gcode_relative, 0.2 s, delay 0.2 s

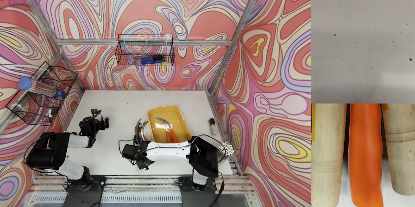R 107 -25 76, 19 -2 -98, 46 -88 11, 30. L 383 307 85, 89 4 -45, 4 -100 0, 93. Camera -139 -72 883, 64 0 -77, 0 -100 0

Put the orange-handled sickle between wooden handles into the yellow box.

T1 G91 G1 X0.5 Y-0.9 Z-6.1 A0.0 B0.0 C0.0 S28.6
